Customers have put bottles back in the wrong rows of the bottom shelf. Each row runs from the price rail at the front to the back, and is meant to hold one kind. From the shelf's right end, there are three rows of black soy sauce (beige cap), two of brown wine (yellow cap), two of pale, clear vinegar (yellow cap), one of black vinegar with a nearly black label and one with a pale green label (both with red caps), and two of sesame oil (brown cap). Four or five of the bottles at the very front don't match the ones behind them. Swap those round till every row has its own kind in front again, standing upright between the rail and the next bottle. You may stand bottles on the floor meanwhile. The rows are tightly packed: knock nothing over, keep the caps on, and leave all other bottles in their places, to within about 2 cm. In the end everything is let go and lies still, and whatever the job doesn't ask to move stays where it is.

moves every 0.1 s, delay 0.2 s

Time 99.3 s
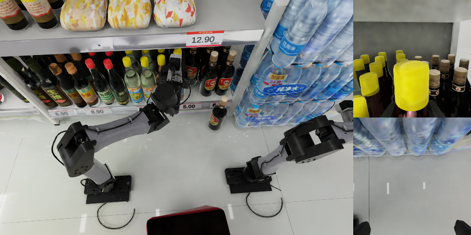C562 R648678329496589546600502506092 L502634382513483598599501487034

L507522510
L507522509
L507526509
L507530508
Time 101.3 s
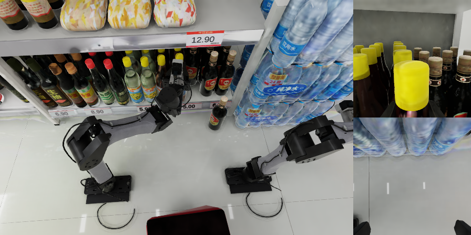C562 R648678329496589546600502506092 L503643386512482598599500487034

L501504501
L501504500
L501504500
L500504501
L501504500
L500504500
L500504501499500501517
L500503500499500501517
L500504501499500501516
L501513503495499506500
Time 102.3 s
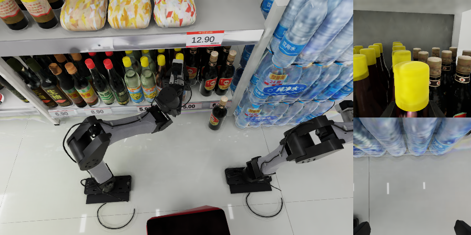C562 R648678329496589546600502506092 L503641386513480597599498486042

L502517503494499507500
L503518503494499508500
L503517503494499507500
L502517503494499507500
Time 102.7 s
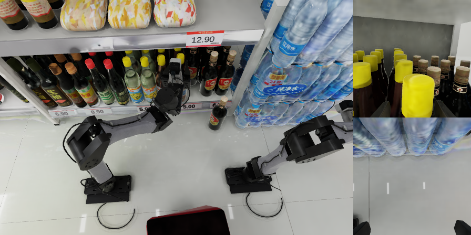C562 R648678329496589546600502506092 L503639385513476596599495486050

L502514493495499506500
L502509483496499505500
L501504469497499503500
L501500457
